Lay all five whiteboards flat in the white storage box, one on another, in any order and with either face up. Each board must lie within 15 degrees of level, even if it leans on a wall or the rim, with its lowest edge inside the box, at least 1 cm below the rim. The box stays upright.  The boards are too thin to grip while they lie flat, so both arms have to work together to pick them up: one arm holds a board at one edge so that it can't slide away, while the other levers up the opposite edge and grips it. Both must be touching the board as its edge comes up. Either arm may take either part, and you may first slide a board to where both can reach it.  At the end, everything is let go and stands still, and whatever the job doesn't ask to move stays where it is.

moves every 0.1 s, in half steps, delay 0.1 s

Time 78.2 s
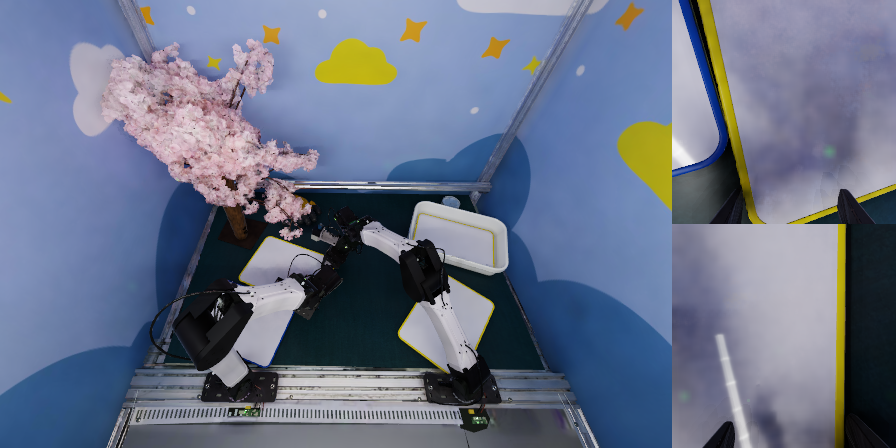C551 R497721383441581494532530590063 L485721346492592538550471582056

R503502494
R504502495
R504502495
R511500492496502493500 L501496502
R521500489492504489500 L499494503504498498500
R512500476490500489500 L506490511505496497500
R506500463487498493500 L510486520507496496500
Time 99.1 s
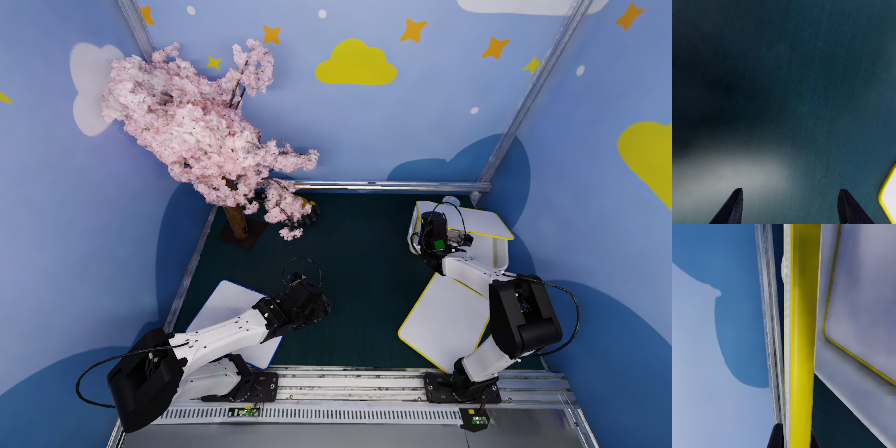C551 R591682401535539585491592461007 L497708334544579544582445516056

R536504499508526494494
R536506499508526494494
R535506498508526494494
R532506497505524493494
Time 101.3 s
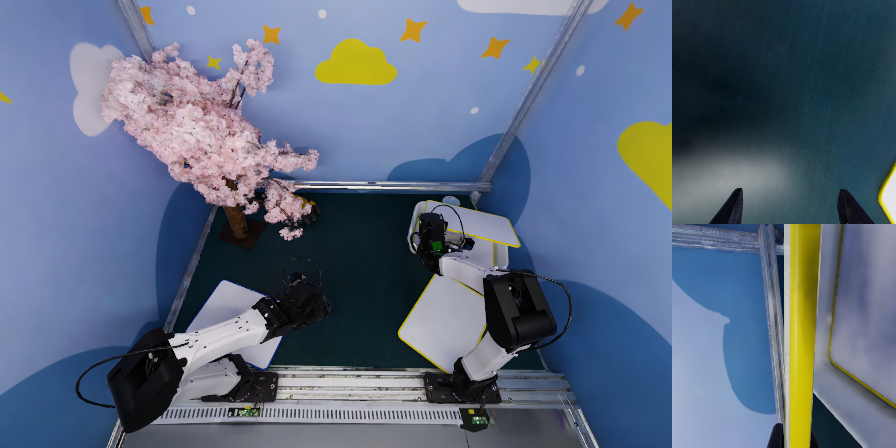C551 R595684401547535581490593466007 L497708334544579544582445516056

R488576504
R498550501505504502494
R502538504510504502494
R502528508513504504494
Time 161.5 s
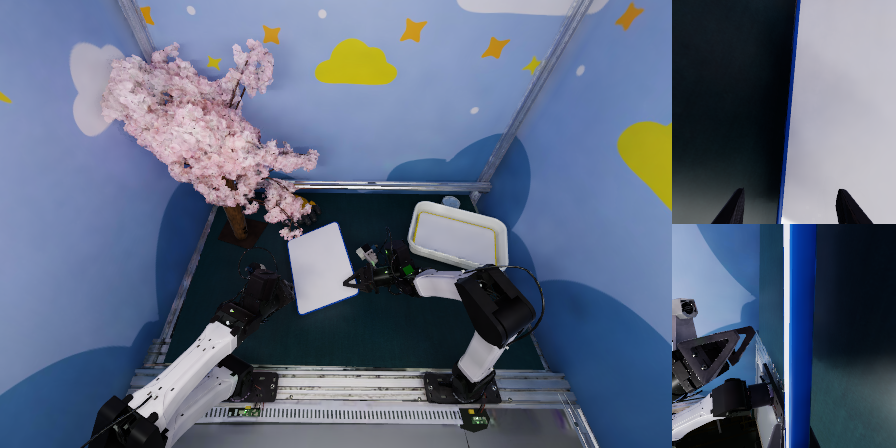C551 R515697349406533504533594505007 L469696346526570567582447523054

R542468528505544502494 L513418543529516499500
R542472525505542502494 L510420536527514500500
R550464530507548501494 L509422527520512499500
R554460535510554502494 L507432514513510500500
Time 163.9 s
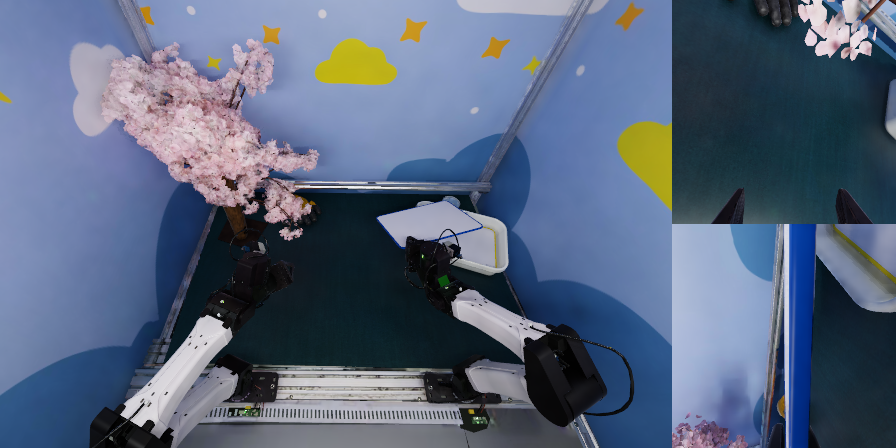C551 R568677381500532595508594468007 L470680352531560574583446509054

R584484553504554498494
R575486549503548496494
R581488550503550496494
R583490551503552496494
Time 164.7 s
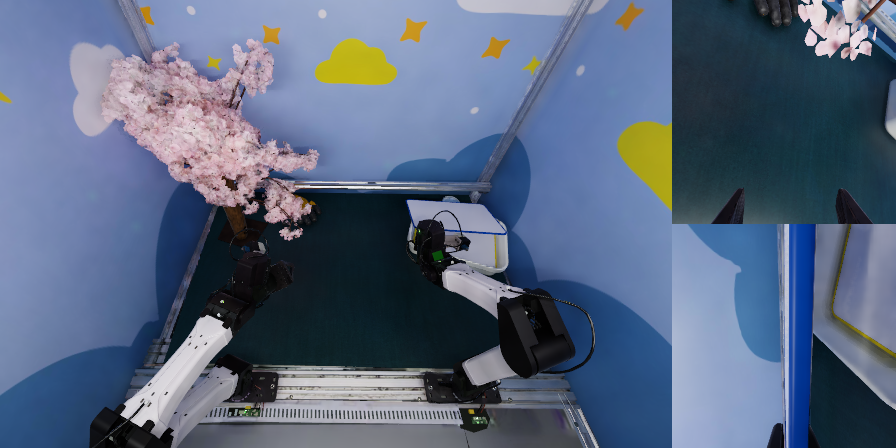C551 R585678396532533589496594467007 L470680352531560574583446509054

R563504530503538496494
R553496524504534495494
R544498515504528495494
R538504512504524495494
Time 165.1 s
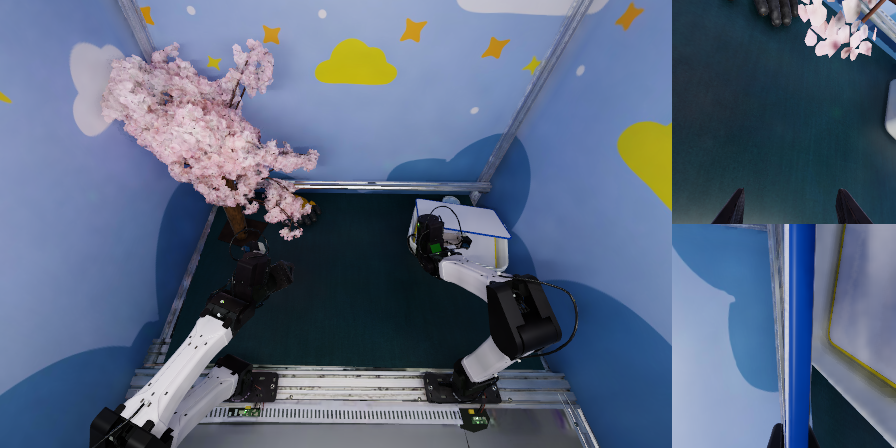C551 R591680400542533585492594467007 L470680352531560574583446509054

R533508507503522494494
R531508508503520494494
R531506507503520494494
R532508506504520495494
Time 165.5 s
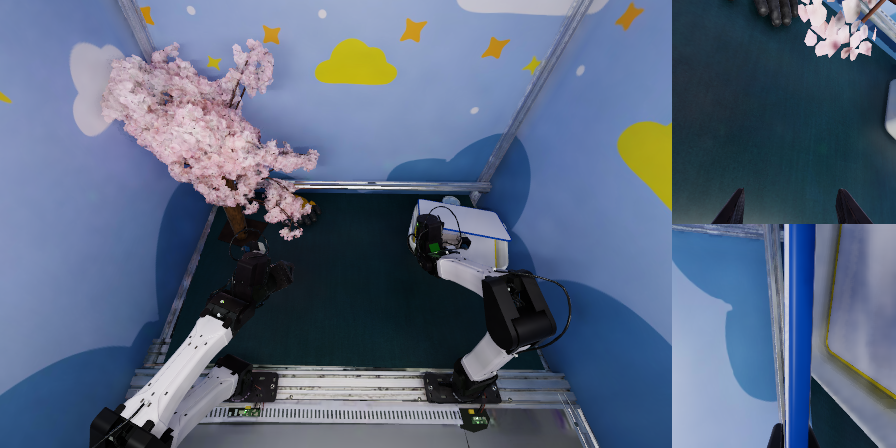C551 R592683401544533584491594467007 L470680352531560574583446509054

R532508506503520494494
R529504503502518495494
R526502502502518495494
R525498500502516495494
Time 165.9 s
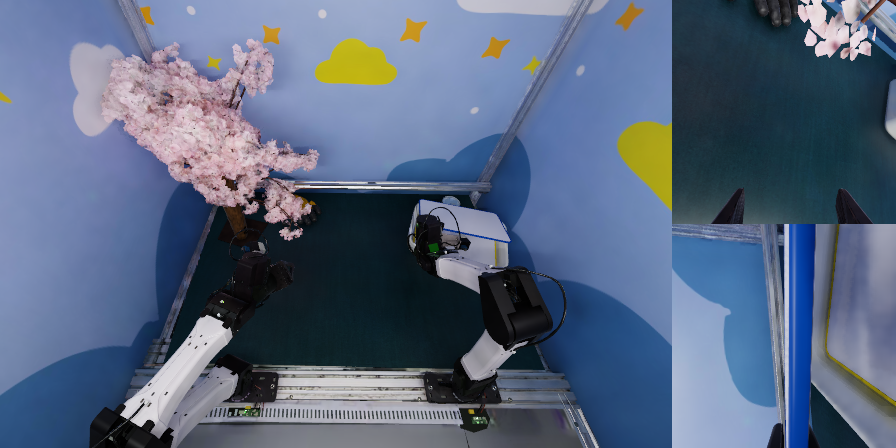C551 R593684402545533583490594468007 L470680352531560574583446509054

R525498500502516495494
R525498500501516493494
R524498499501516493494
R522496500502514495494
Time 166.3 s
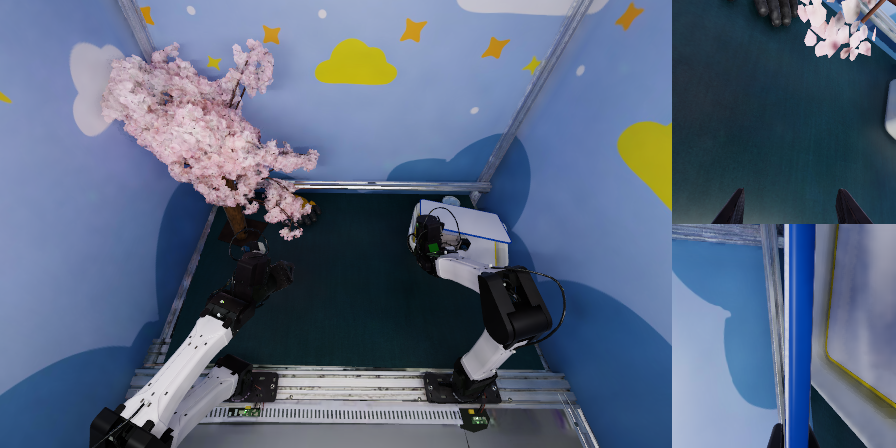C551 R594685402547532582490594468007 L470680352531560574583446509054

R515492499502510495494
R511490499503508496494
R504494500
hold
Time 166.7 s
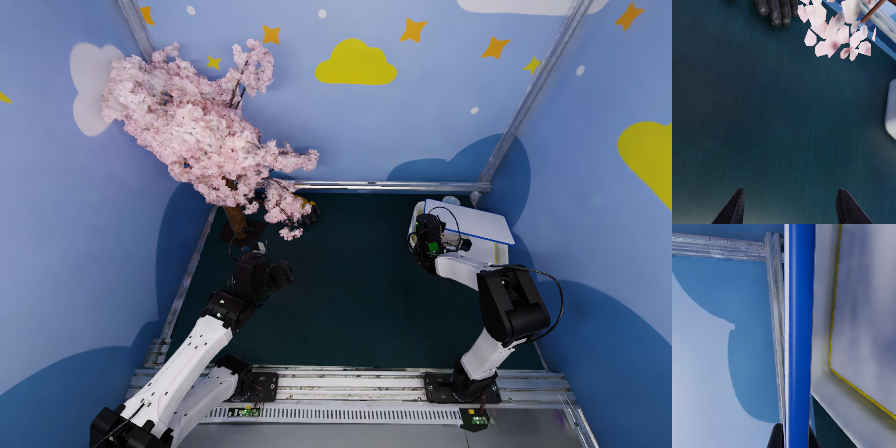C551 R596683402552530580491595471007 L470680352531560574583446509054

R497504499
R496504500
R496504500
R497504499
R497504499
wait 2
R493518504
R488536506500500500494
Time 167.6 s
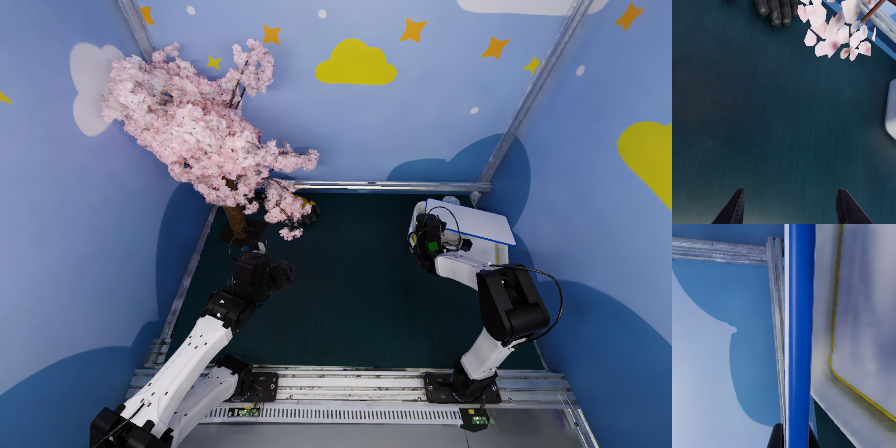C551 R597683402553530580491595471007 L470680352531560574583446509054

R489558506
R492572502
R495574496
R499570494
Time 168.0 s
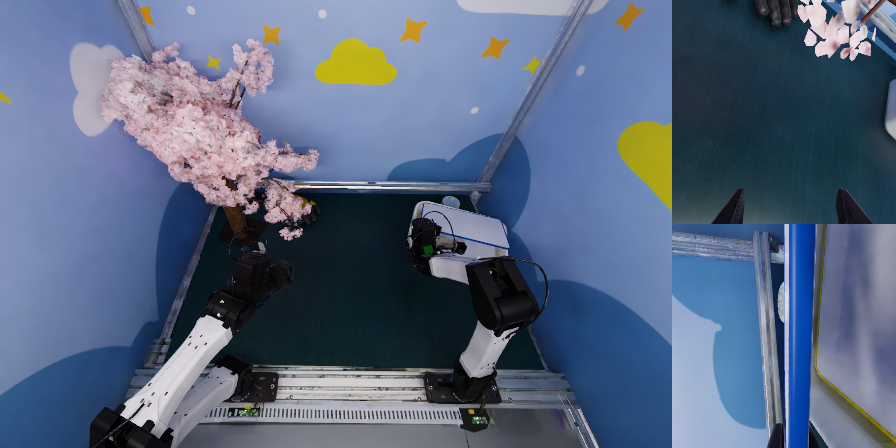C551 R596692403553531579491595469007 L470680352531560574583446509054

R497550495
R497534495505502502494
R498514496497502508516
R498508496485502515516
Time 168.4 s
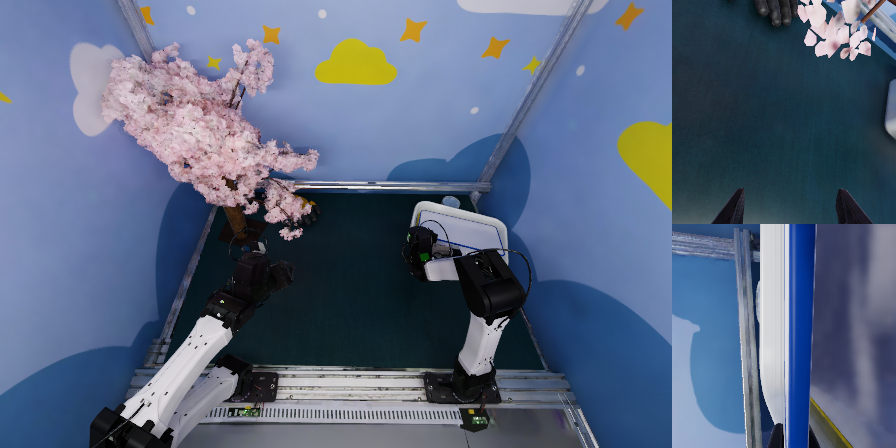C551 R596701403553531579491595469009 L470680352531560574583446509054

R497506495475502517521
R497502495473500521509
R496504488471498522513
R500512482467498524508
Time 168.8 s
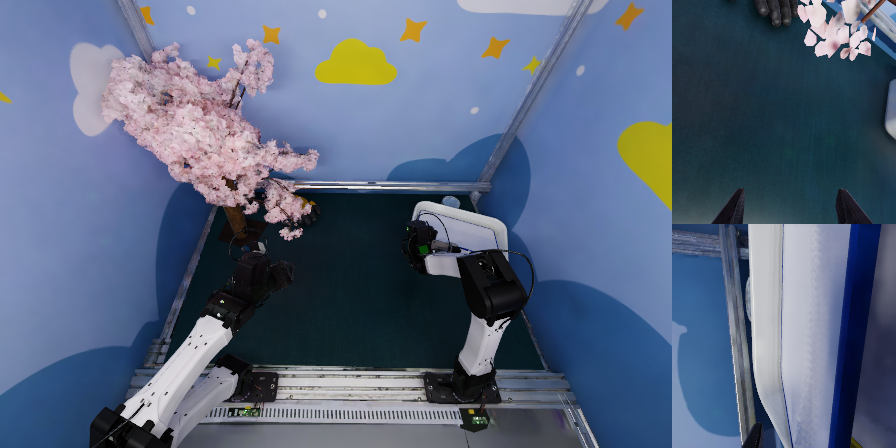C551 R595700405551541576485591461034 L470680352531560574583446509054

R497516477464498521510
R493514474465496519507
R492510472464496517510
R491508471465494516507
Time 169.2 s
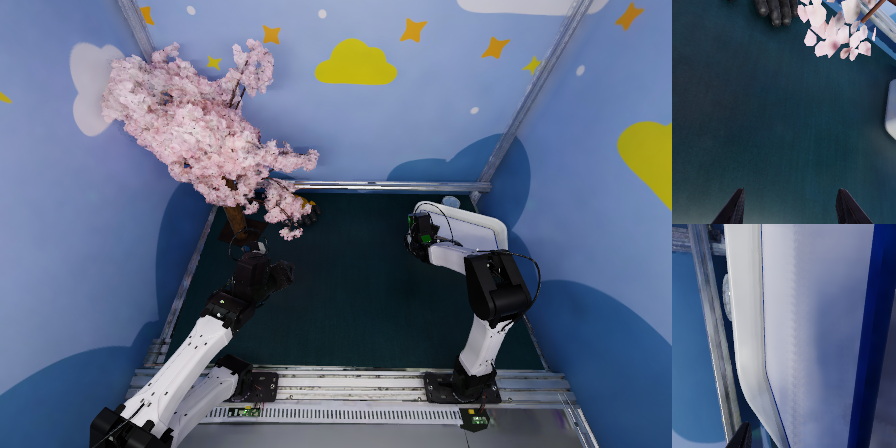C551 R594701405547555569479583448047 L470680352531560574583446509054

R489496465472496512509
R487490457479496507506
R484480452484496504510
R483472455489496501507
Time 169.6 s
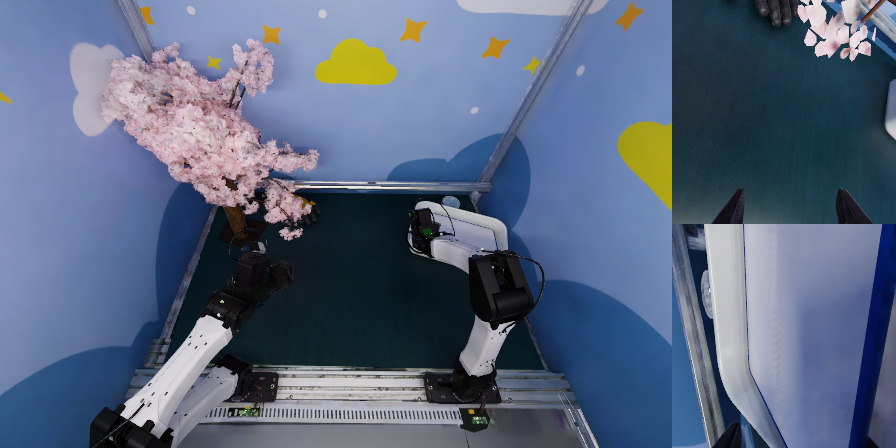C551 R594701402544563564478577440059 L470680352531560574583446509054

R475464452491496500510
R472460451491496500506
R473452444489496497500
R476444440488496495500
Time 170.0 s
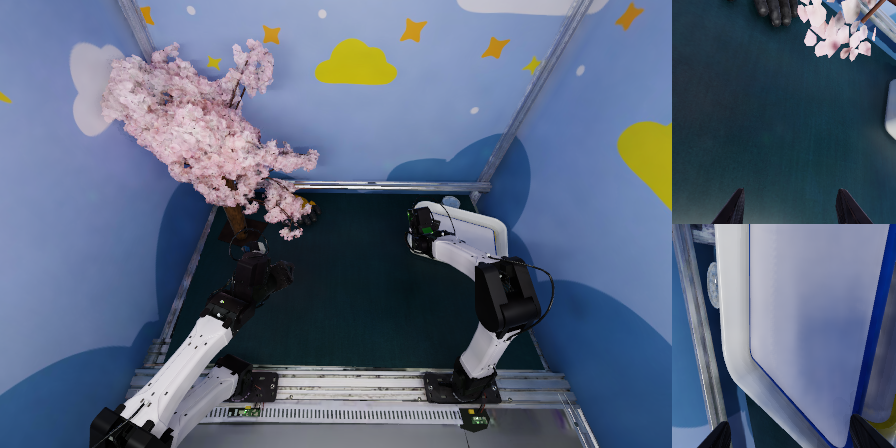C551 R589694398542563565481576438068 L470680352531560574583446509054

R480430440489496492500
R485424440487496493500
R495448451488500495500
R504478460488502495500
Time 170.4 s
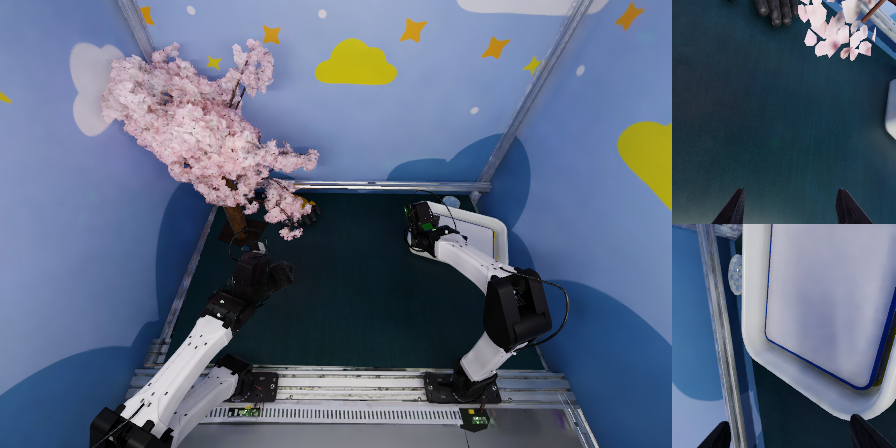C551 R585681394541562567485577438068 L470680352531560574583446509054

R507506465487504496500
R507514469487502498500
R504512473490502498500
R503510476491502500500
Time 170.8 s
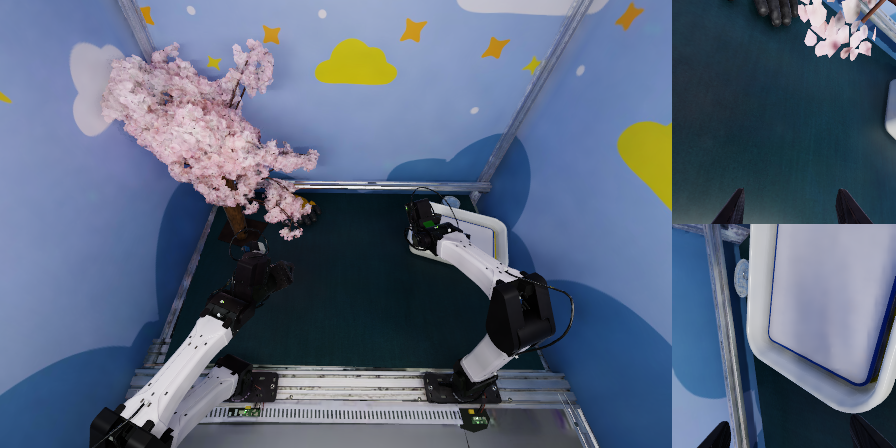C551 R586681392542563565486576436068 L470680352531560574583446509054

R502508478493502499500
R502504483
R502502490
R502502495
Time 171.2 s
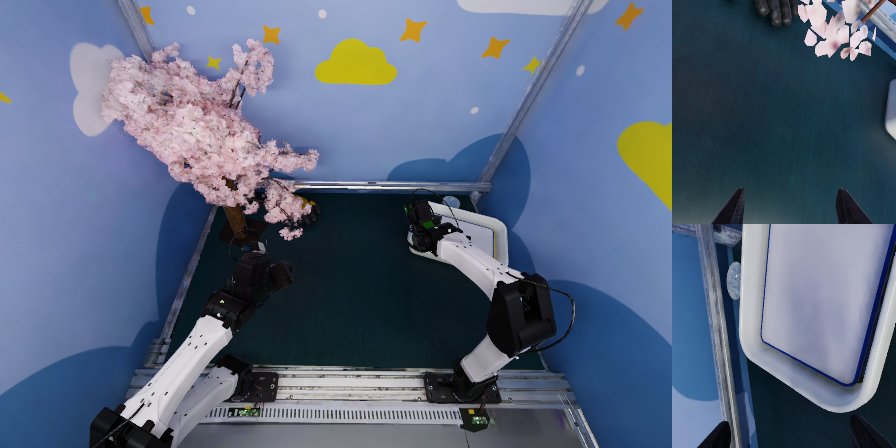C551 R586681390542565563486574434068 L470680352531560574583446509054

R501504497
R502506499
R500504500
hold
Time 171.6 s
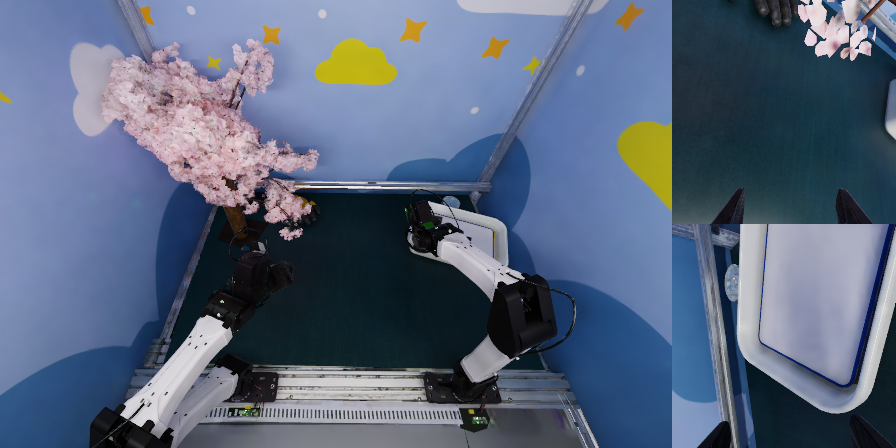C551 R586682389543565562486573433068 L470680352531560574583446509054

hold
hold
hold
hold
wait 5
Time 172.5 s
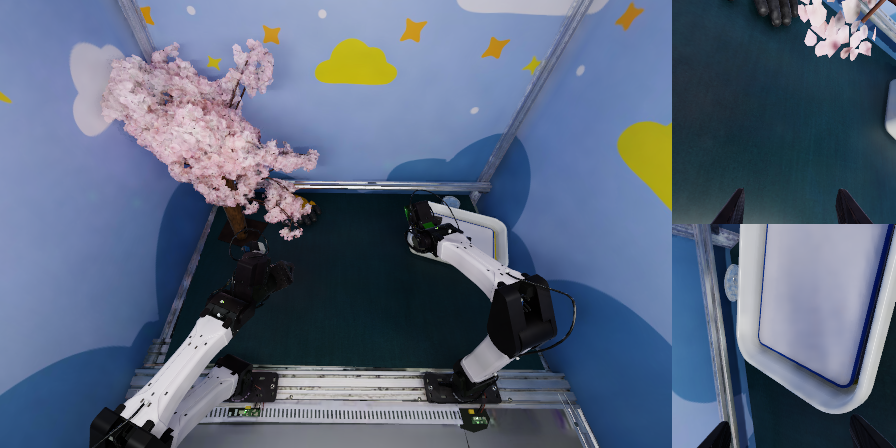C551 R586682389543565563486573434068 L470680352531560574583446509054

hold
hold
hold
hold
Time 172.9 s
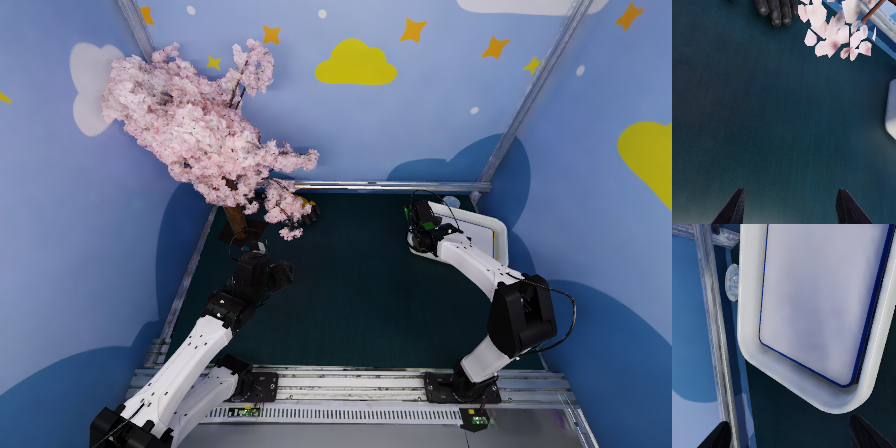C551 R586682390543565563486573434068 L470680352531560574583446509054

hold
hold
hold
hold
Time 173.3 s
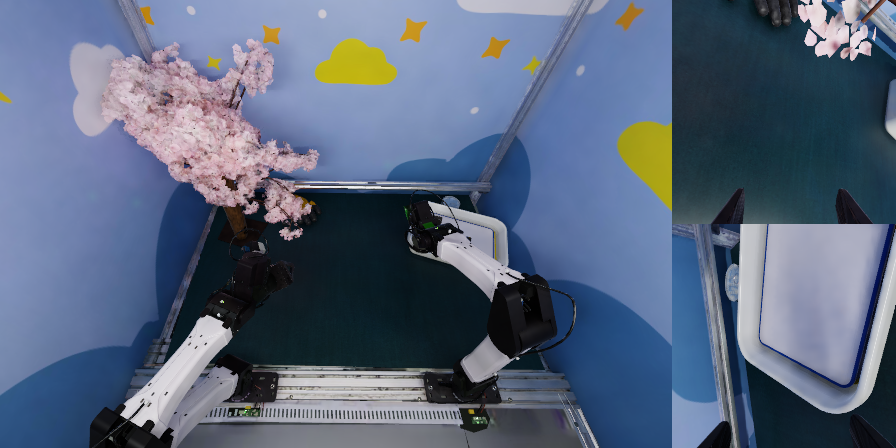C551 R586682390543565563486573434068 L470680352531560574583446509054

done
